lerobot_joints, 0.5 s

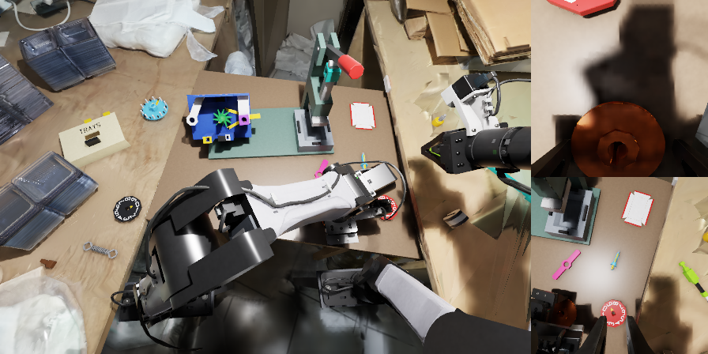R joints -37 69 74 -72 -22 -43, 242 -332 227, 51 9 -85, 18 -98 0, 19. L joints -67 121 88 -43 6 21, 161 -190 19, 0 -25 -97, -100 -1 0, 92. Camera 32 10 599, 41 -4 -91, -6 -100 1
{"right_j1.pos": -37.4, "right_j2.pos": 68.7, "right_j3.pos": 73.8, "right_j4.pos": -72.0, "right_j5.pos": -21.8, "right_j6.pos": -43.4, "right_grip.pos": 21, "left_j1.pos": -67.4, "left_j2.pos": 121.0, "left_j3.pos": 88.2, "left_j4.pos": -43.4, "left_j5.pos": 6.0, "left_j6.pos": 21.0, "left_grip.pos": 100}

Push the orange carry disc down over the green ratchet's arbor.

{"right_j1.pos": -37.4, "right_j2.pos": 68.7, "right_j3.pos": 73.8, "right_j4.pos": -72.0, "right_j5.pos": -21.8, "right_j6.pos": -43.4, "right_grip.pos": 21, "left_j1.pos": -67.4, "left_j2.pos": 120.6, "left_j3.pos": 88.7, "left_j4.pos": -44.6, "left_j5.pos": 5.9, "left_j6.pos": 21.0, "left_grip.pos": 39}
